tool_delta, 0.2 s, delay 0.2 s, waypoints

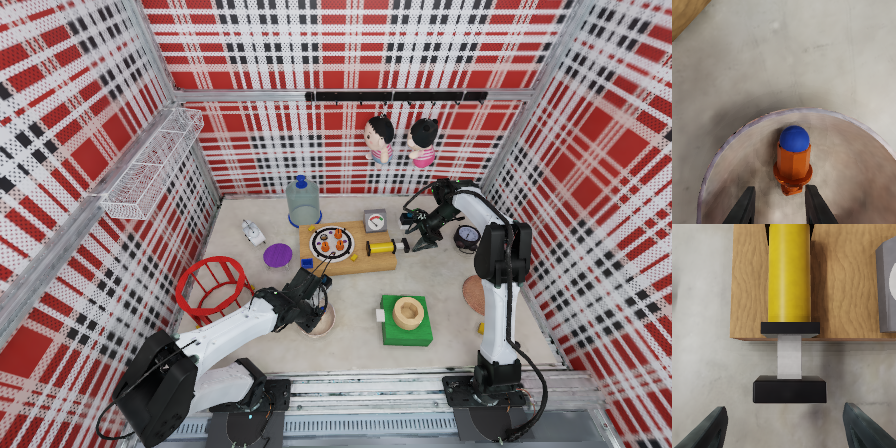R 266 737 578, -52 85 -6, -13 0 99, 75. L -64 783 337, 26 91 32, 77 1 -64, 33. Camera 837, 0 75 66, 100 -1 0

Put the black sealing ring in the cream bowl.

R501500501500501500501 L520503461499501500500
